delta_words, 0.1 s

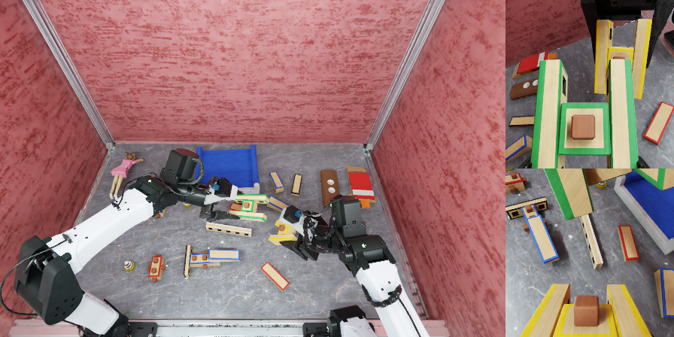R 100 685 340, -70 59 41, 42 -13 90, 63. L -39 637 396, 90 43 -3, -16 28 -95, 62. Camera 893, 0 77 64, 100 0 0

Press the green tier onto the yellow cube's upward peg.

R left 10 up 12 away 1 tipaway 5 ccw 7 tipleft 3 close 40 L left 17 up 45 near 23 tipaway 7 cw 2 tipright 9 close 40
